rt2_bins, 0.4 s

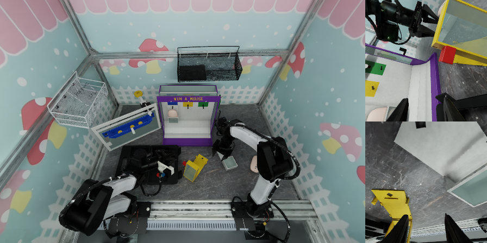R 257 -161 69, -22 19 -96, -58 -81 -3, 45. L 234 94 123, 43 -88 -22, -44 1 -90, 45. Camera -126 37 881, 62 1 -78, 0 -100 -1

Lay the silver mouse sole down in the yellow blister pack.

0 129 112 135 122 115 178 40 133 137 125 132 163 175 117
